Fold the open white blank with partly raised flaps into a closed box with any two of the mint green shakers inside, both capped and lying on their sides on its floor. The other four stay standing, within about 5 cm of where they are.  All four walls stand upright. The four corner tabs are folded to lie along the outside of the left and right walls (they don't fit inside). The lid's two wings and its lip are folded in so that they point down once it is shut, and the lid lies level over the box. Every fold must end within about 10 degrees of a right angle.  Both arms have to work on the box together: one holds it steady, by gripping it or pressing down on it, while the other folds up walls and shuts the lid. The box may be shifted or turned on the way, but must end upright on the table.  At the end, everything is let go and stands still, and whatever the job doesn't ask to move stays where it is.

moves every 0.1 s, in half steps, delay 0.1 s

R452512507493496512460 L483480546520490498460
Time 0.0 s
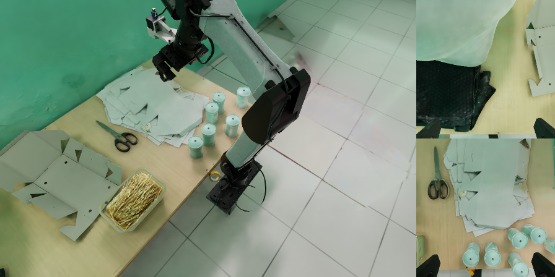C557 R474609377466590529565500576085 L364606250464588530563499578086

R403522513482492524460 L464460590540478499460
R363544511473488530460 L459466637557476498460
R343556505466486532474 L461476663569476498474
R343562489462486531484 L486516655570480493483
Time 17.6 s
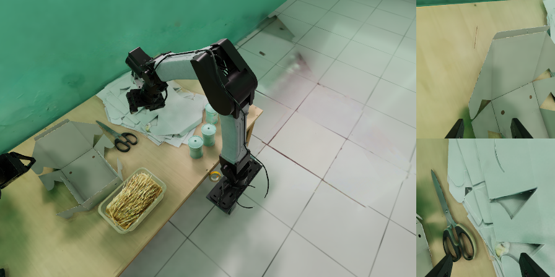C557 R443659390448584516579541546069 L360655329502576565584463540049

R586438613539506540500 L501506498
R596436603545504537500 L500504497
R604434597550504534500 L500504497
R613432583557504529500 L500504497
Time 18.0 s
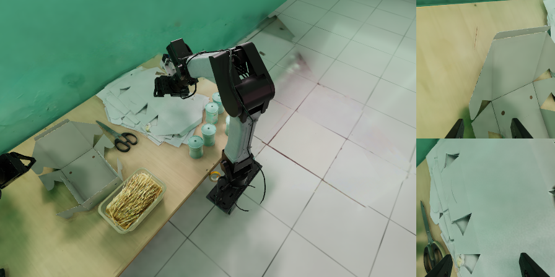C557 R463656406440572533578546543069 L360656329502576565584463540049

R619430573560506524500 L501504498
R623428558564506520500
R628426549567506514500
R632426532570506506500
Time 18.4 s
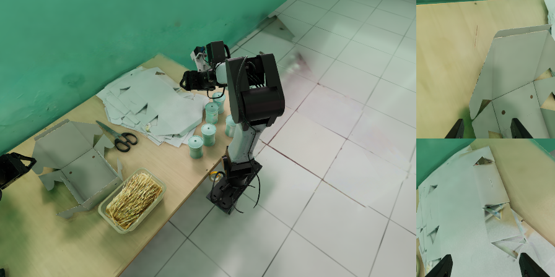C557 R485654413439560552579543543069 L360656329503576565584463540049

R637426520574506499500
R636428499576508490500
R635428487577508483500
R632428469577512473500
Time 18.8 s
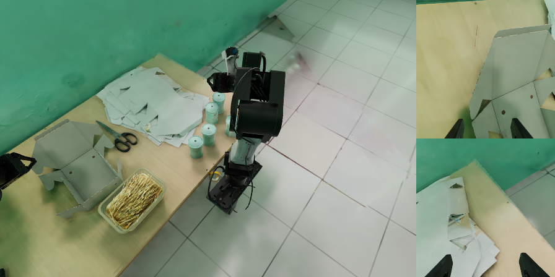C557 R511650413449544574586531541069 L360656329503576565584463540049

R631430458576514465500
R607446459569514461500
R585462467559512460500
R544496487543504470500
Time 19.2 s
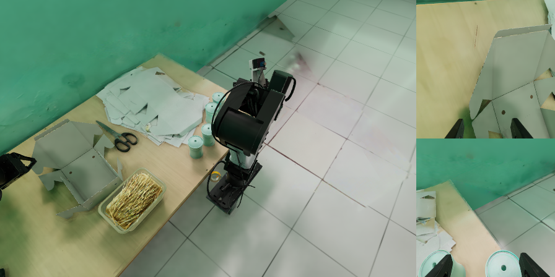C557 R533649405467527591594508532069 L360656329503576565583463540049

R517522504529500480500
R500534510515496489500
R495528509508496494500
R500496510512496492500
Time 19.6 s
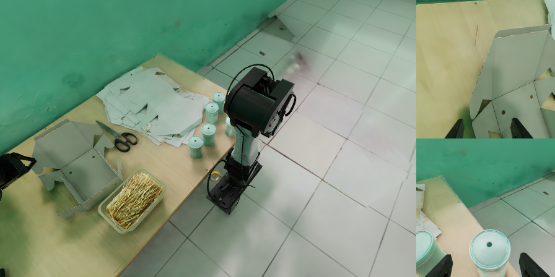C557 R534658404468527591595508531069 L360656329503576565583463541049

R500484510512498492500
R499478507512498492500
R499480507511498493500
R499482507509498495500
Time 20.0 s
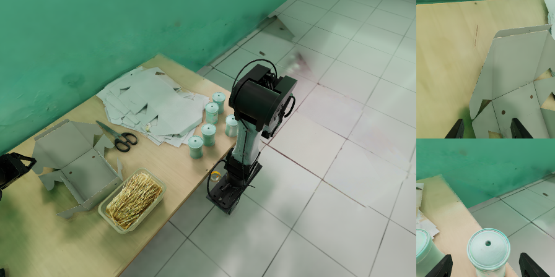C557 R534658405468525591595505532069 L360656329503576565583463541049

R498484506507498495500
R499488504505498497500
R500492503
R500492503
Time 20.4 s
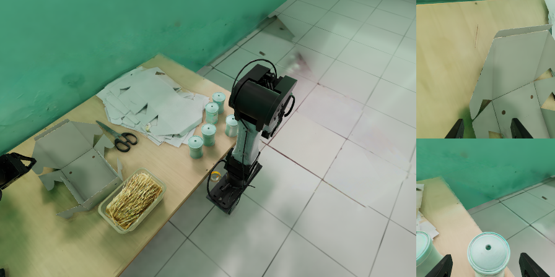C557 R534657405468524592595503533069 L360656329502576565583463541049

R500494503
R499496502
hold
hold
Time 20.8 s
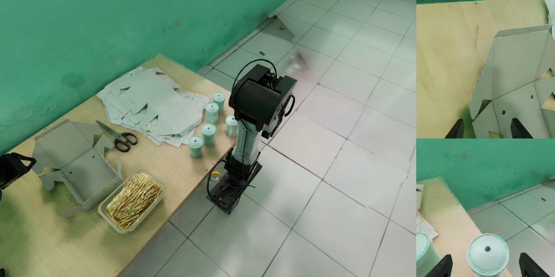C557 R534657405467523592594502533069 L360656329502576565583463541049

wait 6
R505504512508500494500 L491508508501500498500
R509512523516502490500 L480518515504498495500
R507540529511502493500 L483530527504500495500
R504556532505504497500 L488530537504504495500
R503546531504506498500 L491516542504504498500
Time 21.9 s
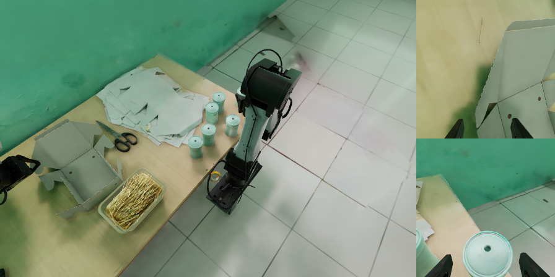C557 R532666408465523591594503535069 L358665331505578562582461542049

R503536531501506498500 L497504544506506499500
R506518524501506498460 L505488535507504501460
R507512514500506500460 L515480528506504499460
R507514504496506502460 L522472524504502501470
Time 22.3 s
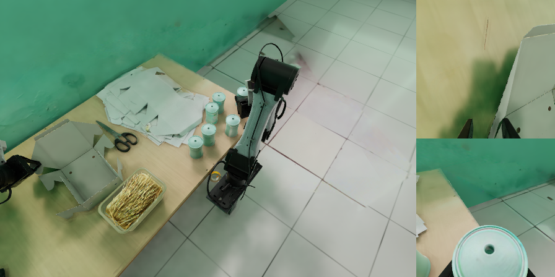C557 R531669412465522591594501535042 L358667335506578563582460542007

R505520497491506505460 L522468521504502501490
R504510495485506508460 L509476508495494509500
R502502491481506510460 L497488495489484514500
R501478493478506511490 L499486489474470525500
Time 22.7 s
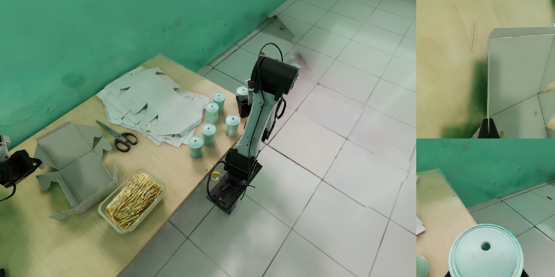C557 R531668411465524591594503535042 L360665337505577563581460542002

R499460494477506509490 L498488483462458536500
R478460518472498505490 L504486483453450544499
R457472540467492502490 L507484480449444549499
R422500557459482500490 L506478492456446550499
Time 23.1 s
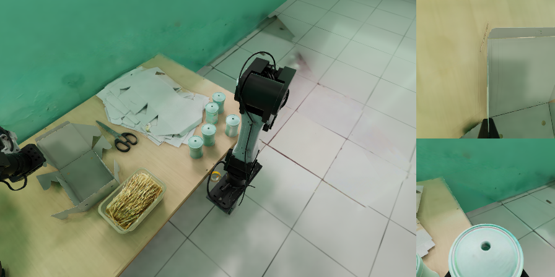C557 R528654415462526589592503539042 L363664338480586547578485561002

R404520563454478493490 L501476508466450550499
R387528555453476487490 L496476515490460546499
R381530549456476481490 L494472513508470543499
R378540531455476479490 L497474497519480537499
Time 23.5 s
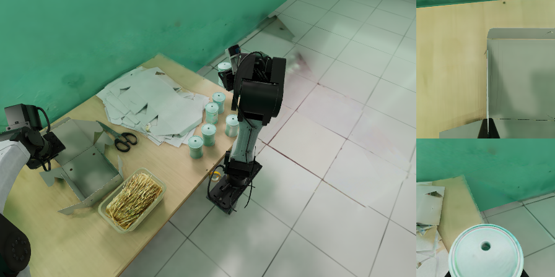C557 R507650427448539576583505555042 L368664342455583533567508573002

R375542519458476476490 L499464492529488534499
R375540503462474471490 L500472484522492524499
R373536493464474468490 L501480480513494516499
R374534479468472466490 L499482486504496508499
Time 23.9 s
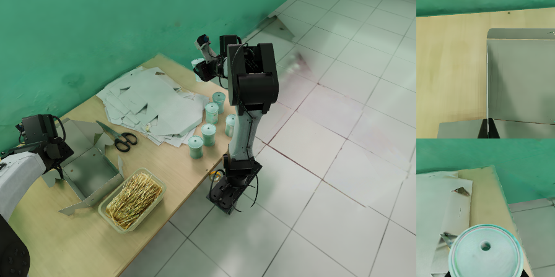C557 R482650430440555558572505570042 L369663340445574539564508576002

R378534469471472463490 L499484486501496506499
R382534454474472460490 L497484487499498504529
R387534445476470460490 L497484487499498504529
R391534431479470457490 L500478487499498504520
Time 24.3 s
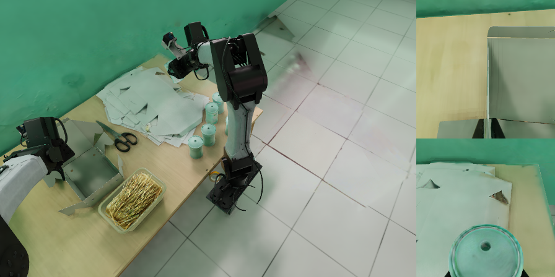C557 R454649424439570538554502584042 L370665339445574538564509576029

R398534423482468456490 L502464491503498505500
R404534412483468455490 L516442484506502505500
R412532406487466453490 L526420478509504505500
R421532398490466453490 L533394463512510505500
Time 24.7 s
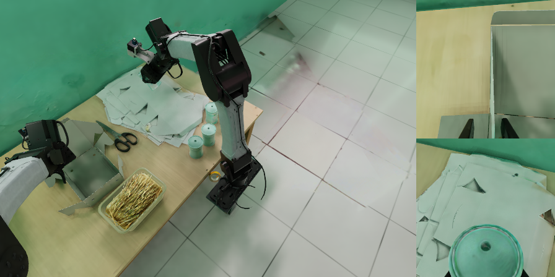C557 R435649412444579524538498593042 L371664336445575537565510576029

R430532390493464452490 L537382453513514503500
R441530383497464451490 L531392416507518498493
R449530380498462449490 L524406390501524493493
R459528375502462450490 L523428363498526490495
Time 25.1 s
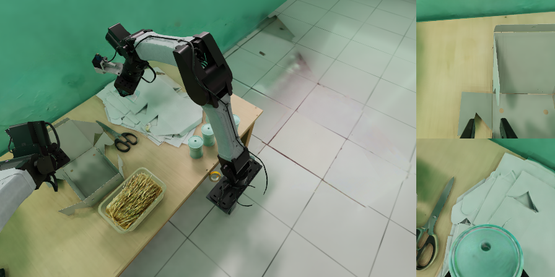C557 R418649392455588513515493599042 L377650326449573545570505571023

R468528372504460449490 L519442352498526490500
R482528368507460448490 L530464348499526492500
R491524367511458449490 L542480353499530492500
R505522366514456449490 L553502357501532493500
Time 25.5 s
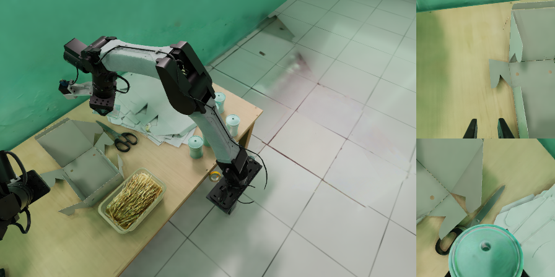C557 R407648369468594507489489599042 L380644300457576549576501565023

R513520365517454449490 L557516363504530493500
R523518369521454450490 L558536380505528497500
R533520369524452450490 L554546397507524498500
R539520371527450452490 L539542431504518498500
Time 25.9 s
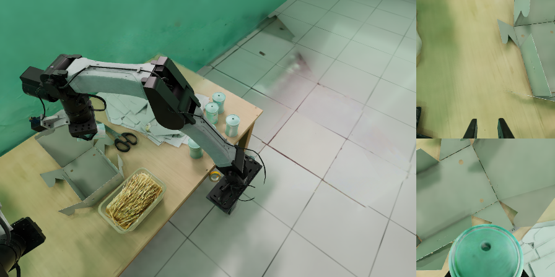C557 R403647343480598508460485591042 L387650277465576554582497558023

R539518374529450456490 L522530461504510501500
R537532399527458465490 L509508489503508503500
R534542422523466472490 L503498500505506504500
R534550466518480476490 L498486506506504505500
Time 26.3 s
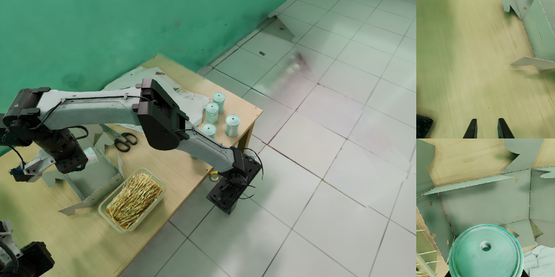C557 R405648319488598514436482575042 L391656272468578554583496555023

R533558498514492477490 L498484506506504505500
R526548519511498481490 L499486504506504505500
R521536522510500485490 L499486504506504505500
R515522520509500489490 L497488503505502504500
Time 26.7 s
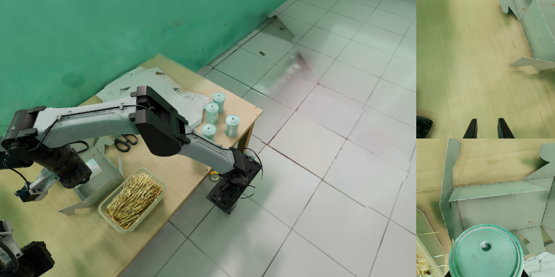C557 R407652316492598515433483572042 L390655272467577556584496554023

R517522520509500486490 L497492503
R517522520509500486490 L499496502
R520522519509500486490
R519520518507500488490
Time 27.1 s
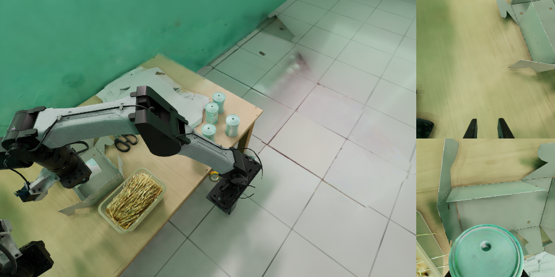C557 R407652317492598517433482572042 L390654272467576556584497554023

R517518514505500488490
R511512509504500493490
R506506505
hold
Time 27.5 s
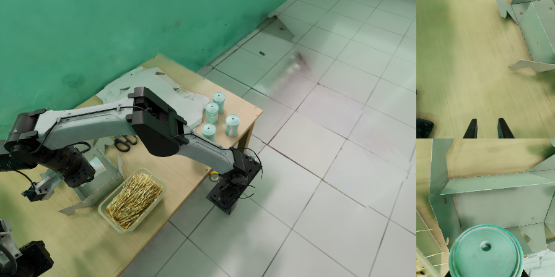C557 R409655319497598520432483571042 L390654272467576556584497554023

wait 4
R500496497
R498496499
R498496499
R498496499
R498496499
R498496499
R498496499
